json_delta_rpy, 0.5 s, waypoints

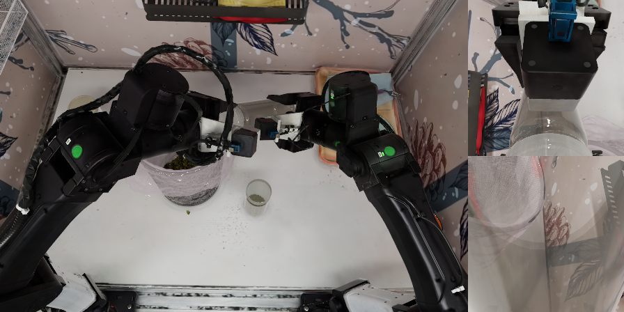R 345 -104 364, 58 66 -48, 68 -7 73, 54. L 280 -18 433, 51 -67 -54, -69 6 -72, 53. Camera -24 -23 915, 44 -1 -90, 1 -100 2

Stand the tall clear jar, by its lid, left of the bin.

{"right": {"position": {"x": 0.3, "y": 1.4, "z": -2.5}, "rotation": {"roll": 0.1, "pitch": 0.3, "yaw": 0.4}, "grip": 0.14}, "left": {"position": {"x": 0.9, "y": 0.2, "z": -2.9}, "rotation": {"roll": -1.0, "pitch": 2.0, "yaw": 2.0}, "grip": 0.13}}
